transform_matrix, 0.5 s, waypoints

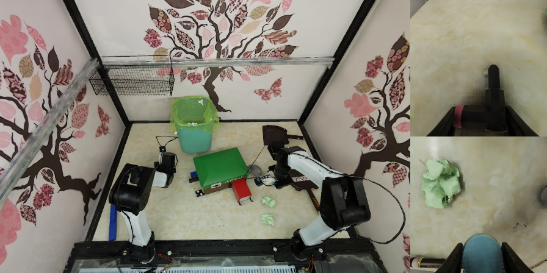R 269 -276 69, 1 -11 -99, 98 22 -2, 47. L 421 289 20, 73 29 -61, 26 -96 -14, 56. Camera -124 62 889, 64 0 -76, -2 -100 -1
right matrix: -0.222 0.975 0.006 0.269 0.968 0.221 -0.115 -0.276 -0.113 -0.020 -0.993 0.069; gripper: 0.047
left matrix: 0.628 0.256 0.735 0.421 0.053 -0.956 0.287 0.289 0.776 -0.141 -0.614 0.020; gripper: 0.056

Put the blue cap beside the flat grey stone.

right matrix: -0.219 0.971 0.091 0.328 0.892 0.237 -0.385 -0.292 -0.396 -0.004 -0.918 0.054; gripper: 0.001
left matrix: 0.627 0.255 0.736 0.421 0.054 -0.957 0.286 0.289 0.777 -0.140 -0.613 0.020; gripper: 0.015
